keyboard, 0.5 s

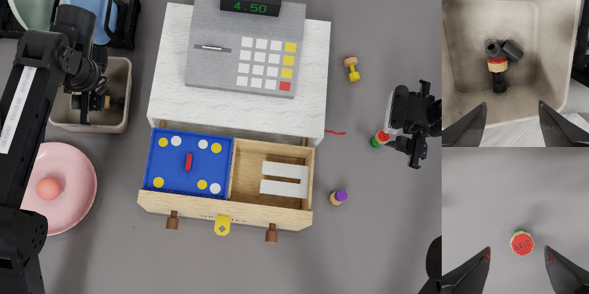R 361 809 264, -26 96 9, 25 -2 97, 49. L -227 784 352, 2 97 25, 4 -25 97, 45. Camera 907, 2 96 28, 100 -2 0

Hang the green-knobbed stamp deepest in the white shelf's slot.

R> d5 w6
